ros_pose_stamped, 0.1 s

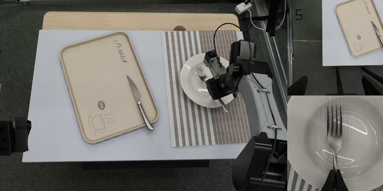R 451 -278 61, 19 10 -98, 37 -93 -2, 7. L 276 270 304, 48 -2 -88, -1 -100 1, 92. Camera 149 2 852, 33 -5 -94, -2 -100 5
right_pose: {position: {x: 0.4512, y: -0.2777, z: 0.0613}, orientation: {x: -0.976, y: -0.186, z: -0.104, w: 0.032}}
right_gripper: {position: 0.0066}
left_pose: {position: {x: 0.2757, y: 0.2700, z: 0.3038}, orientation: {x: 0.969, y: -0.004, z: 0.247, w: 0.008}}
left_gripper: {position: 0.0922}

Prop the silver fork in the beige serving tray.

right_pose: {position: {x: 0.4498, y: -0.2418, z: 0.0849}, orientation: {x: -0.975, y: -0.180, z: -0.131, w: 0.027}}
right_gripper: {position: 0.0000}
left_pose: {position: {x: 0.2758, y: 0.2700, z: 0.3040}, orientation: {x: 0.969, y: -0.004, z: 0.247, w: 0.008}}
